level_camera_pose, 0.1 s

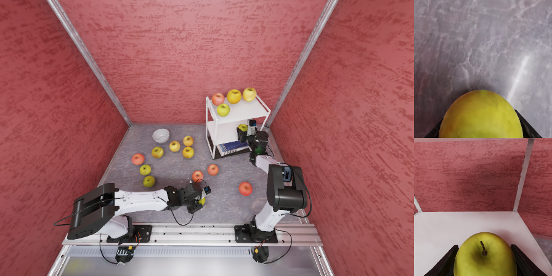R 228 586 568, -25 9 96, 97 0 26, 64. L -37 781 200, 44 88 19, 40 0 -91, 62. Camera 799, 1 77 64, 100 -1 0
R557647392475509596597500526064 L491695300544588519540500409062

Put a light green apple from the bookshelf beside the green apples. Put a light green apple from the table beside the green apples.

R558645390476510597597499524022 L492692301545587521541500409022
